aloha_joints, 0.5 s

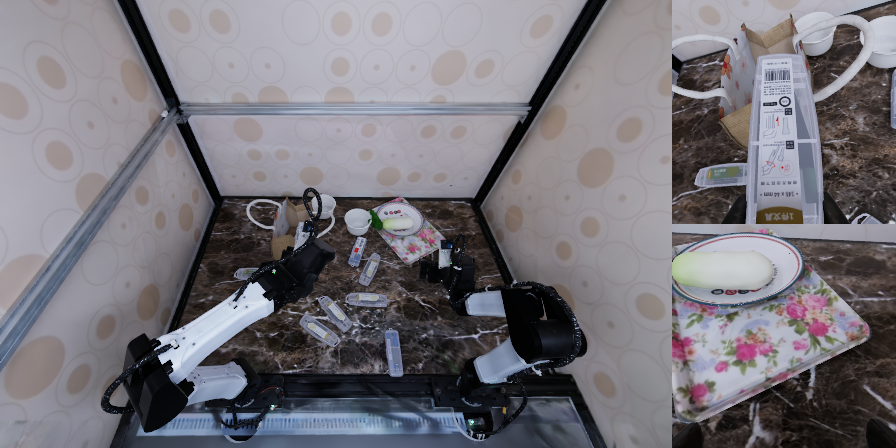R joints 2 91 24 37 0 -1, 386 -283 70, 87 5 -50, 6 -100 1, 95. L joints -47 70 61 -41 -40 -18, 296 160 246, 81 10 -58, -7 -96 -26, 37. Camera -132 73 892, 64 -1 -77, -1 -100 1
[-0.814, 1.221, 1.073, -0.721, -0.698, -0.318, 0.39, 0.042, 1.580, 0.423, 0.639, 0.004, -0.013, 1.00]

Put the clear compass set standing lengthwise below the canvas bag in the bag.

[-0.330, 1.774, 1.865, -1.198, -0.183, -0.145, 0.25, 0.042, 1.580, 0.423, 0.639, 0.004, -0.013, 1.00]
